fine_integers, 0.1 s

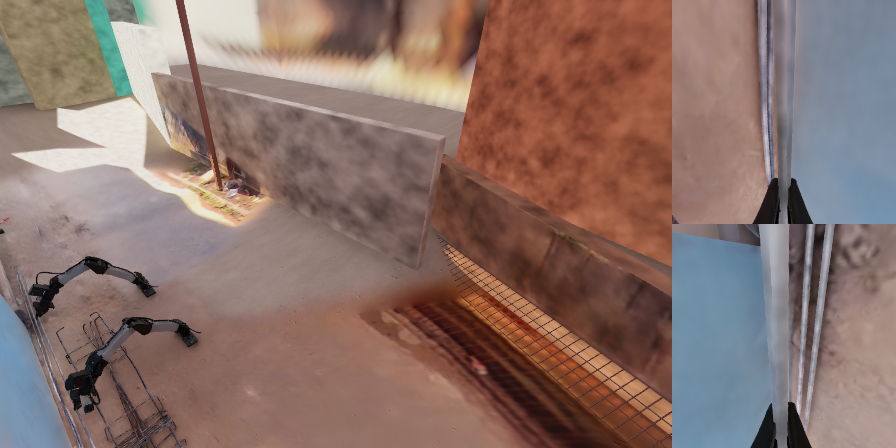R 593 -423 122, 66 -1 -75, -75 0 -66, 8. L 598 414 104, 63 -4 -77, 77 3 63, 8. Camera 371 1959 1760, -62 -56 -54, -67 74 0
59284,-42333,12227,-17964,18107,-6957,829,59762,41447,10360,17990,18179,6002,835

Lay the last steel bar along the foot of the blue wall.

63651,-43088,13805,-17009,17253,-7809,0,64627,41024,13722,17185,17209,7621,0
